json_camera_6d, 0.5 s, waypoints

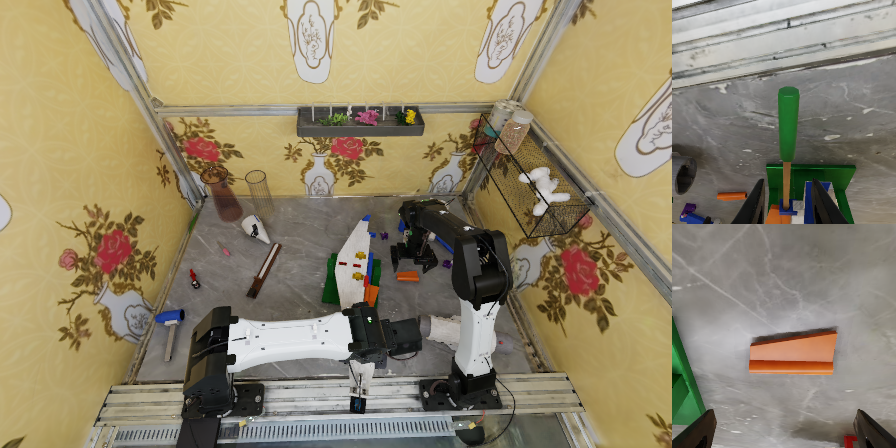R 241 147 895, -1 77 64, 100 4 -3, 92. L 62 310 658, 4 50 87, -99 -11 11, 31. Camera 849, 0 -64 -77
{"right": {"position": [0.241, 0.147, 0.895], "rotation": [0.045, -0.639, 0.768, 0.999, 0.037, -0.028], "gripper": 0.092}, "left": {"position": [0.062, 0.310, 0.658], "rotation": [-0.153, 0.860, -0.486, -0.987, -0.113, 0.110], "gripper": 0.031}}

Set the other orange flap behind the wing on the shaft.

{"right": {"position": [0.247, 0.138, 0.895], "rotation": [0.071, -0.661, 0.747, 0.997, 0.058, -0.044], "gripper": 0.093}, "left": {"position": [0.062, 0.310, 0.658], "rotation": [-0.153, 0.860, -0.486, -0.987, -0.113, 0.110], "gripper": 0.032}}
